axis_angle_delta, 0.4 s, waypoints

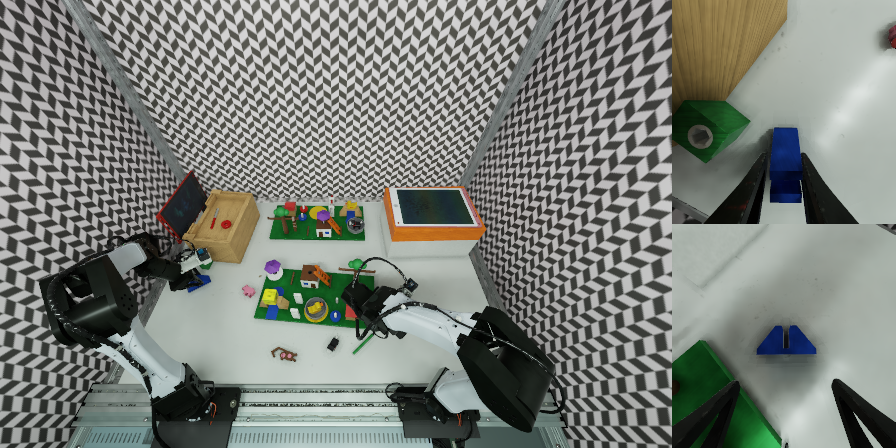R 229 -225 56, 41 -45 -79, -75 -66 -2, 92. L 347 427 29, 21 -32 -92, -84 -54 0, 32. Camera -47 -54 795, 64 1 -77, 0 -100 -1

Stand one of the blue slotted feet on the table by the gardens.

right position: 0.0 0.0 0.0
left position: -0.7 -0.3 3.2; rotation: -0.17 0.94 -0.31 1.0; gripper: 1.5
